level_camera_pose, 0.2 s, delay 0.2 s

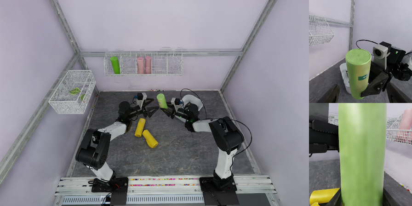R 60 679 529, -92 -10 38, 39 -9 92, 41. L 2 624 503, 91 -9 40, 39 -13 -91, 72. Camera 896, 0 78 63, 100 0 0
R515670382408490538539491592041 L501656376591491540539487409072

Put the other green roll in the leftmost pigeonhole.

R515670382408491539540491591000 L510653381590491542541487410072
